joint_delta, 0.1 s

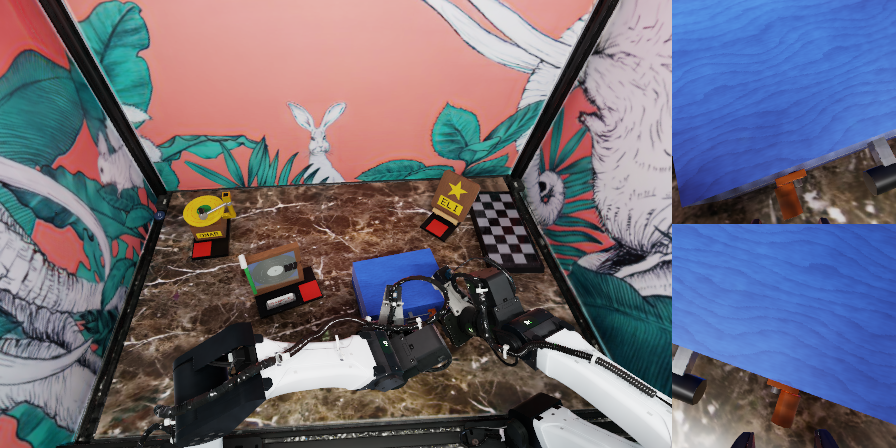R joints 23 56 30 -28 -3 -5, 235 -193 91, 51 27 -82, 47 -88 0, 25. L joints -74 106 70 -29 -40 -55, 215 -67 94, 70 -15 -70, -19 -98 2, 26. Camera -86 54 827, 63 -3 -78, -6 -100 -1

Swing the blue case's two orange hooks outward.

R507526489545506502501 L507517482544510520501
